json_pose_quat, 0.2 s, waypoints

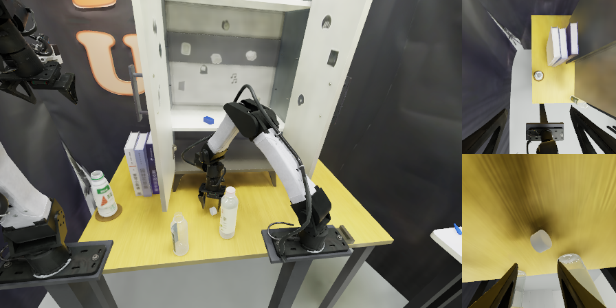R 287 -63 57, -22 6 -97, -27 -96 0, 56. L 272 357 494, 45 -1 -89, 0 -100 2, 92. Camera -320 -18 683, 84 -15 -52, -14 -99 7
{"right": {"position": [0.287, -0.063, 0.057], "rotation": [0.016, -0.984, 0.134, 0.114], "gripper": 0.056}, "left": {"position": [0.272, 0.357, 0.494], "rotation": [0.008, 0.973, 0.004, 0.231], "gripper": 0.092}}

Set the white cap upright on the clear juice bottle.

{"right": {"position": [0.300, -0.074, 0.070], "rotation": [0.068, -0.910, 0.380, 0.149]}, "left": {"position": [0.272, 0.356, 0.494], "rotation": [0.009, 0.973, 0.003, 0.231]}}
